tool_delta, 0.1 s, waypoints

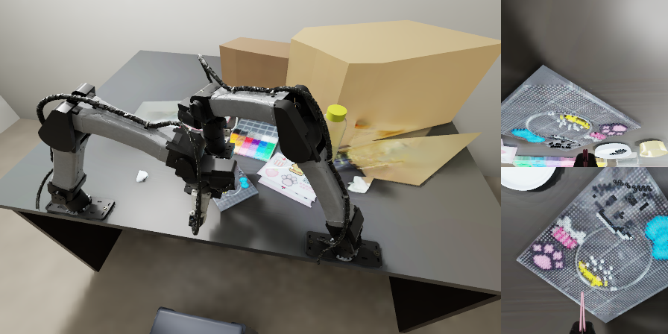R -102 585 509, 0 100 -5, 98 -1 -21, 3. L -117 605 439, 8 92 38, -98 -1 22, 2. Camera 672, 0 75 66, 100 0 0

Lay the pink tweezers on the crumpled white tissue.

R500500500500500499527 L501501501499500500498
